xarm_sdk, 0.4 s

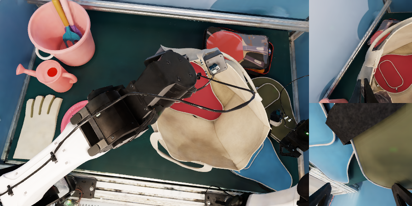R 238 -490 71, -34 -5 -94, 66 -72 -20, 97. L 367 -39 387, 79 -37 -49, -61 -55 -57, 6. Camera 150 7 803, 25 2 -97, 11 -99 1
right.set_servo_cartesian([238.4, -489.7, 70.7, -168.0, 16.4, 46.0])
right.set_gripper_position(847)
left.set_servo_cartesian([366.8, -38.5, 386.7, -130.6, -41.4, -85.8])
left.set_gripper_position(56)

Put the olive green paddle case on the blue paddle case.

right.set_servo_cartesian([273.8, -514.1, 72.3, -179.0, 13.6, 42.2])
right.set_gripper_position(846)
left.set_servo_cartesian([365.0, -40.0, 386.2, -131.0, -41.6, -86.0])
left.set_gripper_position(0)
